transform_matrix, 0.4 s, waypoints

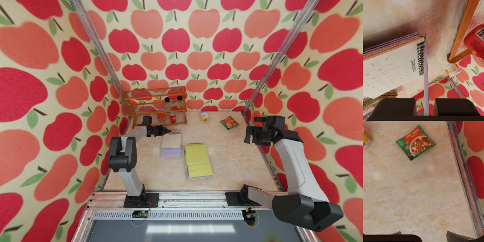R 267 -372 200, 55 -9 -83, -17 -98 0, 74. L 417 146 118, 34 -71 -62, 87 -2 50, 1. Camera -58 62 799, 65 0 -76, -1 -100 -1
right matrix: 0.819 -0.173 0.547 0.267 -0.145 -0.985 -0.094 -0.372 0.555 -0.003 -0.832 0.200; gripper: 0.074
left matrix: 0.369 0.865 0.339 0.417 0.707 -0.025 -0.707 0.146 -0.603 0.501 -0.621 0.118; gripper: 0.001

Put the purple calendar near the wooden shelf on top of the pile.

right matrix: 0.819 -0.173 0.547 0.267 -0.145 -0.985 -0.094 -0.372 0.555 -0.002 -0.832 0.200
left matrix: 0.539 0.694 0.477 0.372 0.677 -0.019 -0.736 0.139 -0.502 0.719 -0.480 0.234; gripper: 0.000
